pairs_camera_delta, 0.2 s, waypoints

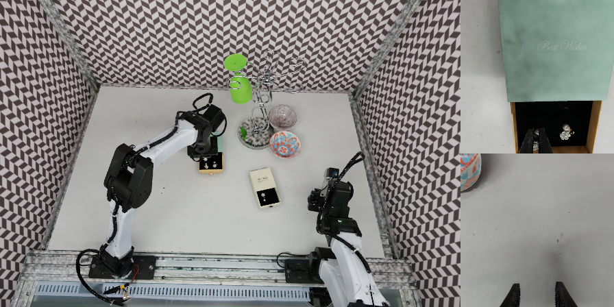R 308 135 957, 11 -25 96, 98 17 -7, 30. L -93 3 1022, 0 33 94, 100 -4 1, 6. Camera 962, 2 -48 -88

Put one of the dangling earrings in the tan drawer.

R: position x=+0 y=+0 z=+0 grip=+1 | L: position x=+2 y=-4 z=-2 rotation rx=+0.4 ry=+0.3 rz=-0.2 grip=-3
